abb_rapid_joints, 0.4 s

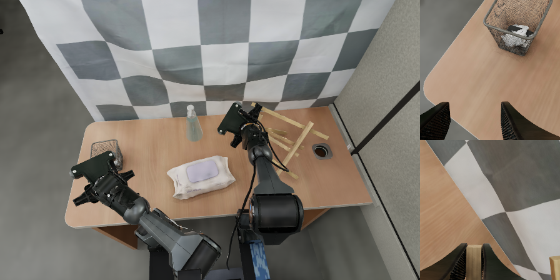R joints -3 73 -37 13 10 -71, 343 -161 166, 77 1 -63, 53 -56 64, 12. L joints 49 38 -38 0 59 20, 112 294 195, 37 44 -82, 55 -82 -19, 45. Camera -186 -31 913, 52 -1 -85, -6 -100 -3
T_ROB_R: MoveAbsJ [-2.9,73.4,-36.6,12.8,10.0,-70.9], vmax, fine, tool0;
T_ROB_R: g_MoveTo 12.3;
T_ROB_L: MoveAbsJ [48.5,38.5,-37.7,0.4,58.9,20.1], vmax, fine, tool0;
T_ROB_L: g_MoveTo 44.5;

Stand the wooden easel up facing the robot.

T_ROB_R: MoveAbsJ [3.9,60.8,-43.5,0.0,27.7,-43.3], vmax, fine, tool0;
T_ROB_R: g_MoveTo 0.0;
T_ROB_L: MoveAbsJ [56.3,38.3,-37.3,-0.2,58.7,15.2], vmax, fine, tool0;
T_ROB_L: g_MoveTo 44.1;
